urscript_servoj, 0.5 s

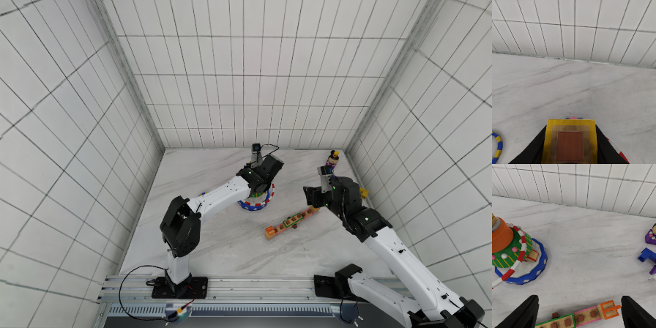R joints 30 53 51 -29 9 7, 296 -202 258, 83 20 -52, 22 -98 -2, 73. L joints -48 107 93 -32 -45 -35, 414 26 246, 86 11 -50, 13 -99 -1, 31. Camera -129 61 893, 65 0 -76, 0 -100 0
servoj([0.5217, 0.9198, 0.8817, -0.5144, 0.1631, 0.1138]) # right
rq_move(53) # right
servoj([-0.8333, 1.8658, 1.6275, -0.5520, -0.7917, -0.6157]) # left
rq_move(170) # left

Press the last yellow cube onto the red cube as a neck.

servoj([-0.8590, 2.0004, 1.8575, -0.8312, -0.9174, -0.8477]) # left
rq_move(255) # left
